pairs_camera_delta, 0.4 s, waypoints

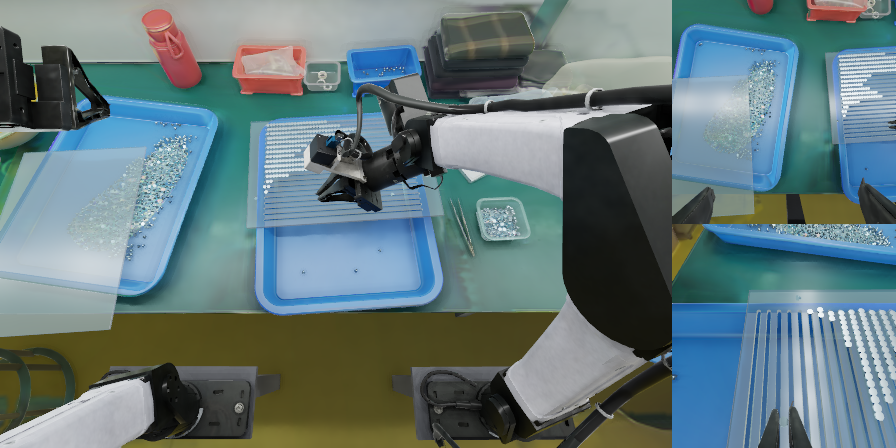R -19 -49 557, -80 29 52, -7 -92 40, 5. L -273 -109 312, 1 -10 100, 100 -1 -1, 92. Camera 552, 0 -40 -91

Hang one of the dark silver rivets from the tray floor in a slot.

R: position x=+2 y=+8 z=+9 rotation rx=-1.1 ry=+0.4 rz=+0.0 grip=-4 | L: position x=+0 y=+0 z=+0
